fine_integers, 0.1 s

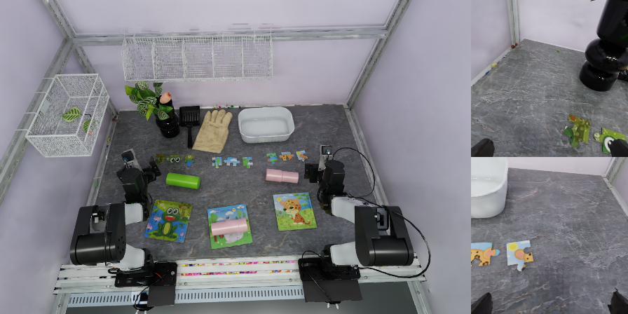R 369 -328 101, 89 -12 -45, -7 -99 11, 86. L 379 362 114, 93 23 -30, 27 -96 10, 92. Camera -144 12 970, 53 -1 -85, -3 -100 0
36874,-32837,10066,25636,-47,15725,8621,37932,36206,11420,-24279,-4241,-18123,9200

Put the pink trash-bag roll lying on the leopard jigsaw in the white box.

36861,-30822,11138,26760,3857,15611,7792,37932,36206,11420,-24279,-4241,-18123,9200
